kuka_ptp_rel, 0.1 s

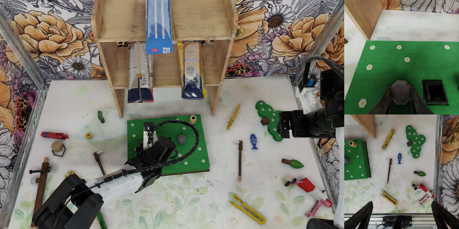R joints -7 96 121 -94 -2 -7, 325 -340 308, 35 0 -94, -1 -100 0, 93. L joints -41 109 61 1 -35 -32, 407 75 65, 80 7 -60, 9 -100 0, 28. Camera -8 14 926, 53 -2 -85, -2 -100 1

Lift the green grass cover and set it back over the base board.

L: PTP_REL {A1 -0.06, A2 0.07, A3 0.12, A4 -0.14, A5 -0.04, A6 -0.11}
L: GRIP(0.0)
